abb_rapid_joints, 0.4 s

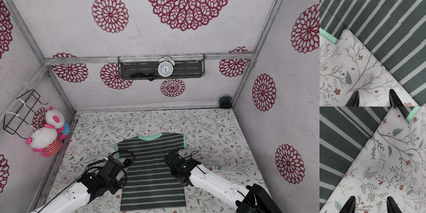R joints 40 87 53 -46 25 -5, 263 -174 75, 42 -22 -88, 58 -69 45, 40. L joints -36 73 40 -33 -14 12, 247 172 74, 48 -5 -88, -64 -71 -31, 40. Camera -61 -44 887, 69 -1 -72, -3 -100 -2
T_ROB_R: MoveAbsJ [40.3,86.7,53.5,-45.8,25.2,-4.6], vmax, fine, tool0;
T_ROB_R: g_MoveTo 40.0;
T_ROB_L: MoveAbsJ [-35.6,73.2,40.4,-33.1,-13.5,12.4], vmax, fine, tool0;
T_ROB_L: g_MoveTo 39.8;

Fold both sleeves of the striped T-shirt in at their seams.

T_ROB_R: MoveAbsJ [31.0,96.2,64.6,-45.4,16.8,-0.7], vmax, fine, tool0;
T_ROB_R: g_MoveTo 40.1;
T_ROB_L: MoveAbsJ [-29.2,83.5,51.3,-39.0,-9.8,4.4], vmax, fine, tool0;
T_ROB_L: g_MoveTo 40.4;
